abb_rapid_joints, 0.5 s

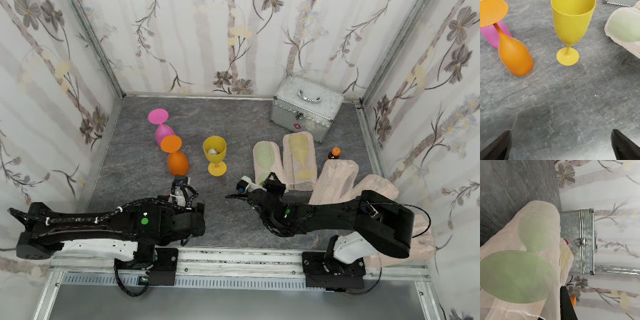R joints 66 81 29 15 64 -44, 256 -102 134, 95 -7 -29, 27 -18 95, 5. L joints -84 46 40 -62 -45 -64, 140 166 173, 74 -16 -65, -19 -98 2, 94. Camera -190 9 951, 53 0 -85, 2 -100 1
T_ROB_R: MoveAbsJ [65.7,80.8,28.7,14.5,63.5,-44.5], vmax, fine, tool0;
T_ROB_R: g_MoveTo 4.6;
T_ROB_L: MoveAbsJ [-83.9,46.5,39.8,-62.2,-45.4,-64.3], vmax, fine, tool0;
T_ROB_L: g_MoveTo 93.8;

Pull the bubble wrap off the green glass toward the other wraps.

T_ROB_R: MoveAbsJ [53.9,77.9,44.6,-9.8,46.8,-49.1], vmax, fine, tool0;
T_ROB_R: g_MoveTo 0.0;
T_ROB_L: g_MoveTo 93.4;
